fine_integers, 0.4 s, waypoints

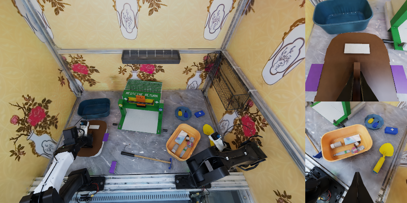R 136 -403 158, 56 36 -75, 54 -84 0, 0. L 262 331 89, 69 -4 -72, -6 -100 0, 12. Camera -130 -64 895, 64 -2 -77, -2 -100 1
13587,-40268,15762,-26505,-7872,-10096,0,26204,33091,8931,28973,-860,11669,1188

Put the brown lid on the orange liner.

13591,-40286,15726,-26615,-7864,-10055,0,26193,32591,13931,29004,-827,11741,0
